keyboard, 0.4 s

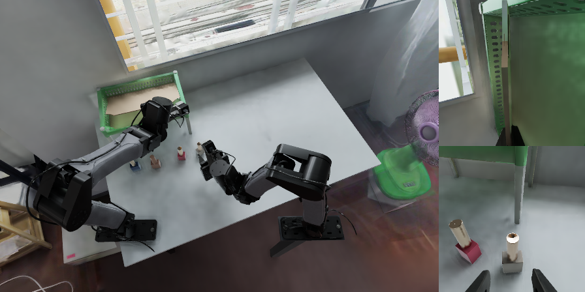R -60 862 430, -50 33 80, 85 -1 53, 41. L -239 746 559, -27 43 86, 11 90 -41, 3. Camera 937, -1 88 47, 100 1 0

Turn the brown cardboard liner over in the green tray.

L> d1 f8 s2 k4 l2 z25
